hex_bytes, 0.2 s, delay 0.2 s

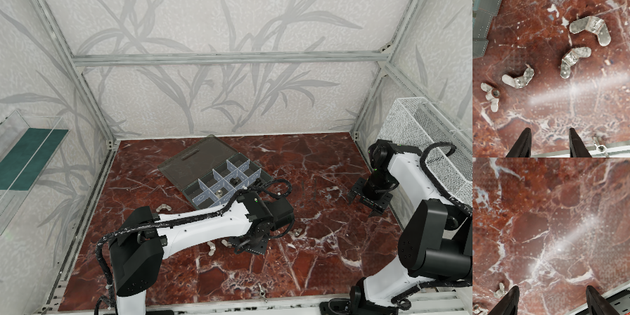R 391 693 405, -1 100 -1, 75 0 -66, 59. L 27 719 298, -6 98 17, 96 10 -27, 32. Camera 816, 0 74 67, 100 0 0

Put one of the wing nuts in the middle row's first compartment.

8008008008008008005AD6FB8967F280882F762A9E
